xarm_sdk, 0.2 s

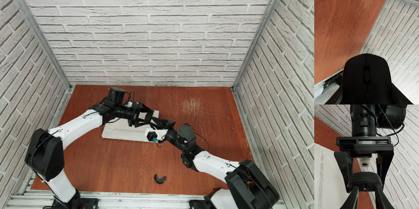R 309 -39 227, 66 75 -2, 44 -36 83, 23. L 346 -19 211, 10 -90 -42, 46 -33 82, 58. Camera -133 -76 900, 63 2 -78, 2 -100 -2
right.set_servo_cartesian([308.7, -39.3, 227.4, 91.7, -34.3, 137.9])
right.set_gripper_position(226)
left.set_servo_cartesian([346.0, -19.0, 210.9, 117.2, 22.5, 17.5])
left.set_gripper_position(562)

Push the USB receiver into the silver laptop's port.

right.set_servo_cartesian([303.0, -43.8, 213.6, 93.7, -34.8, 137.3])
right.set_gripper_position(233)
left.set_servo_cartesian([343.5, -23.2, 214.8, 116.2, 22.7, 15.6])
left.set_gripper_position(456)
